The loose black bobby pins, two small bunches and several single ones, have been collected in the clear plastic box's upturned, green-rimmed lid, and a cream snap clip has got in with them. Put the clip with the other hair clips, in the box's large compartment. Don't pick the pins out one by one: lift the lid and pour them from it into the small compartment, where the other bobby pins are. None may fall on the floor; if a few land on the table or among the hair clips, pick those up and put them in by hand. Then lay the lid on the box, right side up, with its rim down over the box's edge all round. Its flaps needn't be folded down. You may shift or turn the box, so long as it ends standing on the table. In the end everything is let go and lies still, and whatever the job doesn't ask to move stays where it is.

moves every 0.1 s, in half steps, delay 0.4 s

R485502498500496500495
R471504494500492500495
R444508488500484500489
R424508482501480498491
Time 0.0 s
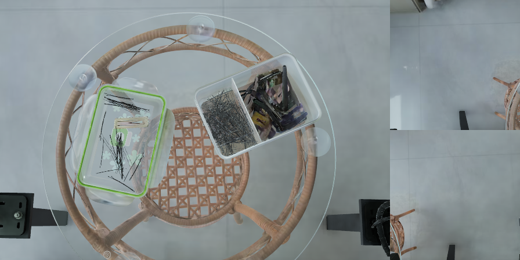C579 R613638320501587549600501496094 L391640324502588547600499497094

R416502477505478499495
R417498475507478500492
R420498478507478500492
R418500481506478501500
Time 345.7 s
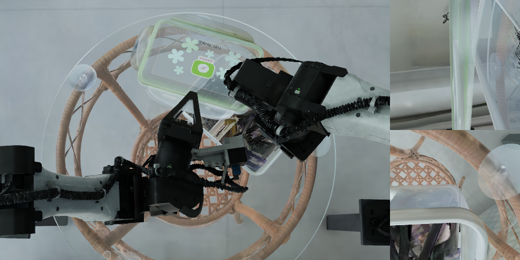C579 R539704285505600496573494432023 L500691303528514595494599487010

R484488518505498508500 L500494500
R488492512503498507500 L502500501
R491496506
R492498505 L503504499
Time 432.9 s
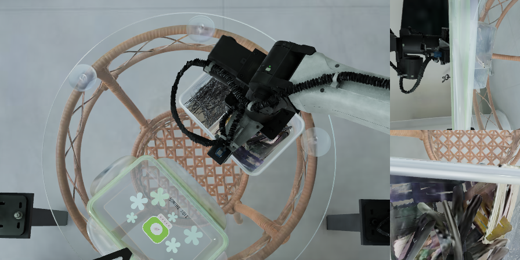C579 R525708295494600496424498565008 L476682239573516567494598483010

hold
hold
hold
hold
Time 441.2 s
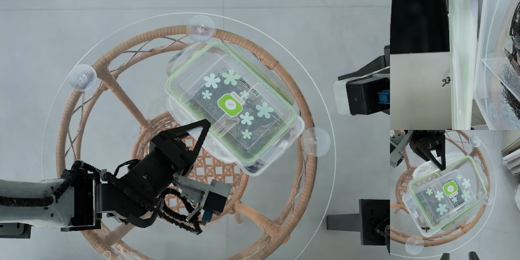C579 R545635290435575513480467592016 L506685288570519568489598484010

L530494504499506486490
L528490503499506486490
L525484501499506486490
L524480503499508483490
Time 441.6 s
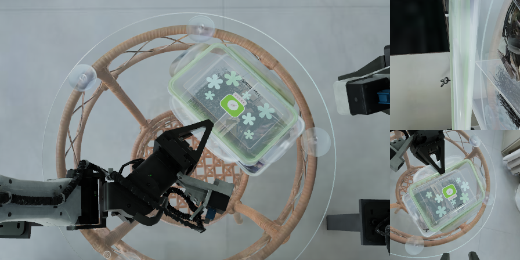C579 R545635290435575513480467592016 L507688289570520568487598484010

L524478503499506483490
L522480502500506484490
L523480500499508486490
L519480500499506486490
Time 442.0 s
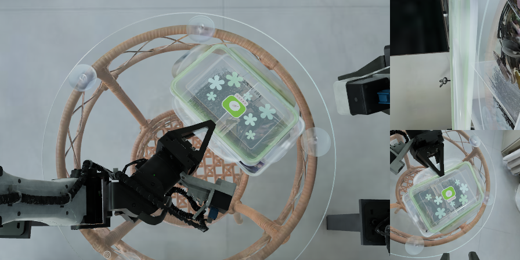C579 R545635290435575513480467592016 L508689289570521568486598484010

L514482499500506488490
L508486498501504491490
L505492499
hold
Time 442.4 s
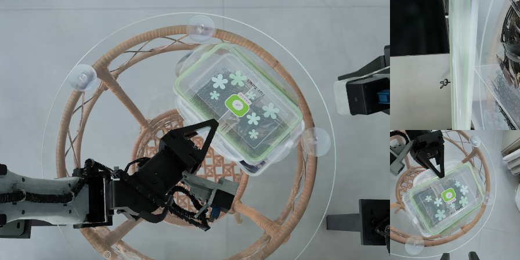C579 R545635290435575513480467592016 L509689289571520568489598484010

hold
hold
hold
hold
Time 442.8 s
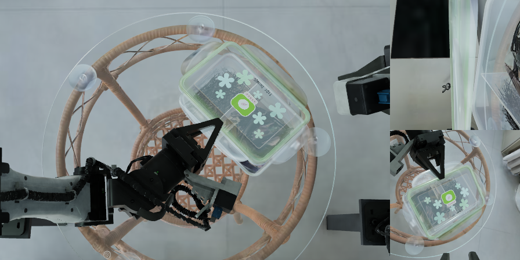C579 R545635290435575513480467592016 L511686289574516566493598484010

L497512501499496502490
L497520501498494503490
L497528501496494502490
L497530501497494501490
L496530500497494498490
L496528500498494496490
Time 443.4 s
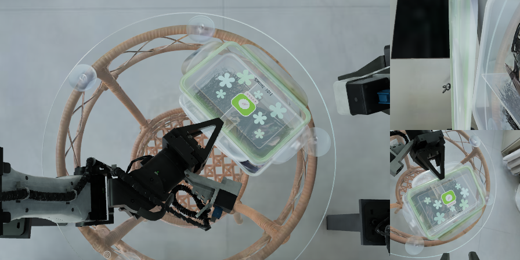C579 R545635290435575513480467592016 L511687289574516566492598484010

L496520502497494493490
L495518501497494493490
L495516501498494496490
L493516500
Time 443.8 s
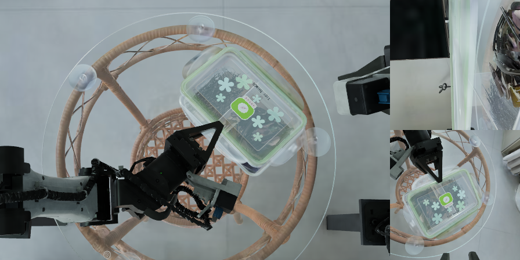C579 R545635290435575513480467592016 L511693289573519566489598484010

L491516495496496502490
L491516488496496502490
L491516483496496502490
L492516479496496502490
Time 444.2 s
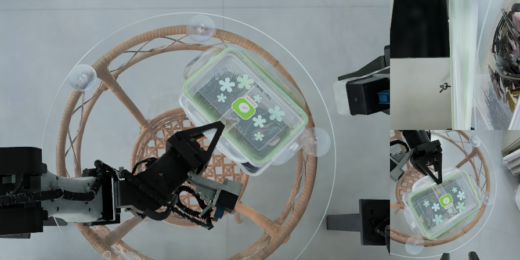C579 R545636290435575513480467592016 L512694290573516566493598484010

L491516480496496502490
L491518480498496503490
L490522482501494505490
L490526485506494506490
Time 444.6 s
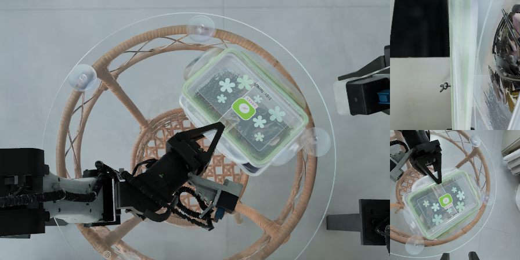C579 R545636290435575513480467592016 L512694289573516567493599484010

L489528487509496508490
L490526489506498509490
L489522491502498508490
L489518491500498507490
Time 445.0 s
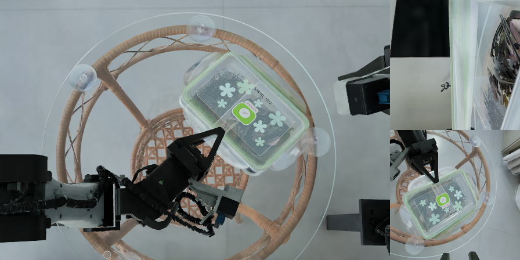C579 R545636290435575513480467592016 L512694287572514567494599485010

L489518491500498507490
L489518491500498507490
L491518492500498507490
L491518492499498506490
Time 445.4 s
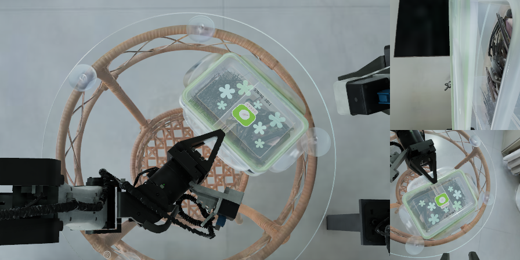C579 R545636290435575513480467592016 L512695286572512568494599488010

L491516495
L492516498
L494516499
L494516499
L494516499
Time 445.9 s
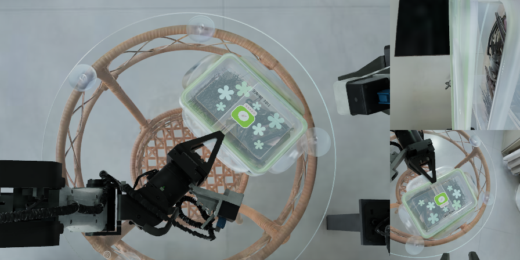C579 R545636290435575513480467592016 L512696286571512569493599489010

L494514499
L494514499
L493514500
L496514500
L496514500
L496512500
L497512501
L497512501
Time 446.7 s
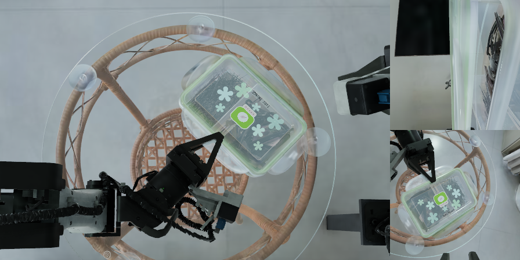C579 R545636290435575513480467592016 L512696285571512569493599489011

L497512501
L497508501498500503506
L497504501
L497502501501500503514
L500496500
L502488501503502502505
L500494500505502508500
L494494494504502509500
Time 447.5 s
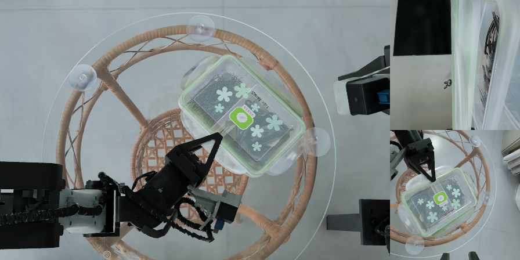C579 R545636290435575513480467592016 L511697285571513569493599488012

L490492489504502509500
L486492485505502510500
L487492483506502509500
L491466480504500498500
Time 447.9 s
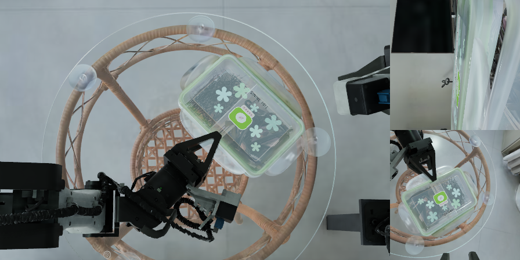C579 R545636290435575513480467592016 L511696285571513570496599486019

L484462476501500498500
L478462470500500500505
L481464474500500500505
L490456482500498496500
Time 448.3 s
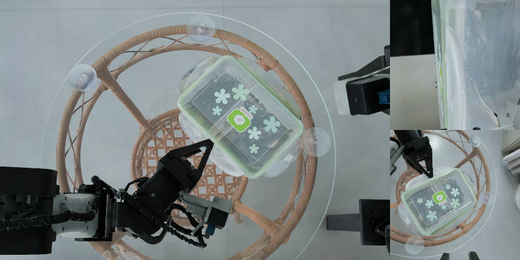C579 R545636290435575513480467592016 L507701283570521568487598484019

L498438492502496489520
L503428495502496485520
L506426494503496483511
L506430494503498483500
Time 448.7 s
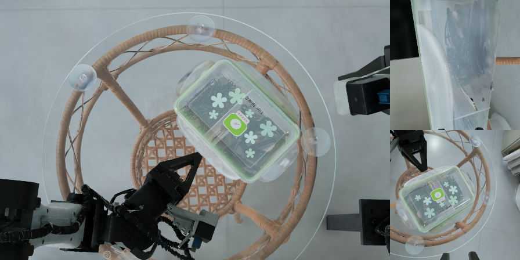C579 R545636290435575513480467592016 L501705277569529566478596481023

L506432494505498484500
L506430494505498484500
L511430497504496481500
L516432500505496480500
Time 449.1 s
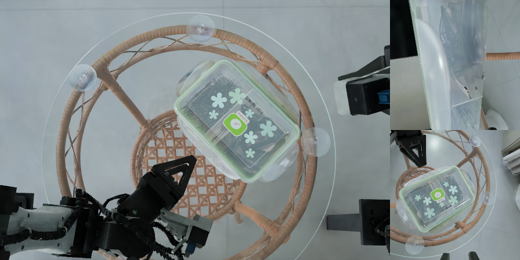C579 R545636290435575513480467592016 L499704275568532566476595479042

L519434504505498480500
L520436505507498481500
L521434503507498481500
L523432505506498478500
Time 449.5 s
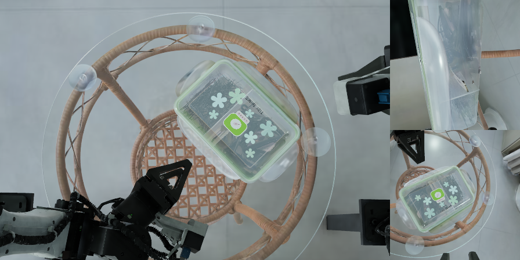C579 R545636290435575513480467592016 L497703273567534565474594478042

L521438503507500481500
L521450503505500484500
L518464501504500486500
L516474500502500489500
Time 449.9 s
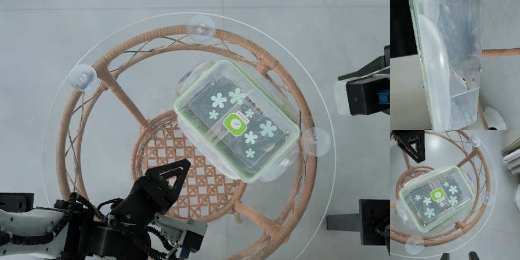C579 R545636290435575513480467592016 L496702273567533566475594478042

L514480499501500491500
L510488499
L504496500
hold
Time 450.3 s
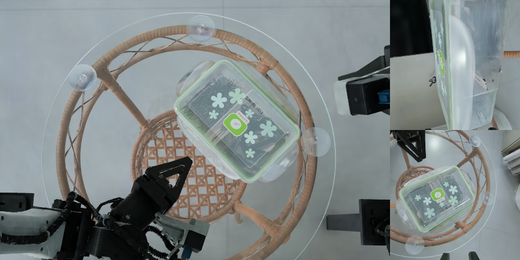C579 R545636290435575513480467592016 L498697274569529567479596480042

L500504500
L498504499
L498504499
L500504500
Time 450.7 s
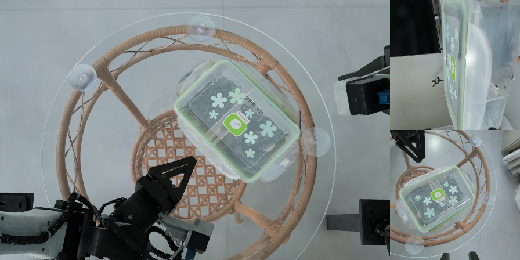C579 R545636290435575513480467592016 L499695273570526567483597481042

L500504500
L500504500
hold
L498504499
